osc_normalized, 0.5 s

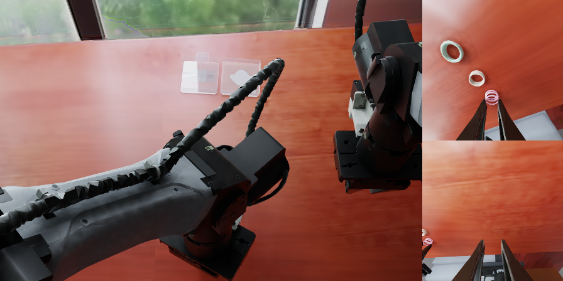R 289 -197 77, -1 0 -100, 0 -100 0, 29. L 206 5 22, -1 -1 -100, -50 -87 1, 20. Camera -1 0 696, 50 0 -87, 0 -100 0

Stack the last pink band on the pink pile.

[0.000, 0.000, 0.000, 0.000, 0.000, 0.000, 0.39, -0.004, -0.001, 0.003, 0.000, 0.012, -0.002, 0.26]
